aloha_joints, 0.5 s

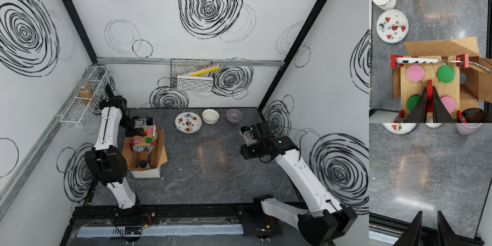R joints 13 63 66 -68 -1 0, 236 -240 210, 40 10 -91, 26 -97 1, 29. L joints 8 103 106 -90 25 96, 336 279 226, 10 -43 -89, -99 -5 -9, 8. Camera -138 82 884, 64 -3 -77, -2 -100 2
[0.142, 1.794, 1.850, -1.575, 0.444, 1.672, 0.09, 0.233, 1.103, 1.147, -1.183, -0.016, -0.008, 0.31]

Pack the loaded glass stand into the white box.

[0.136, 1.854, 1.757, -1.511, 0.438, 1.658, 0.00, 0.233, 1.103, 1.147, -1.183, -0.016, -0.008, 0.33]
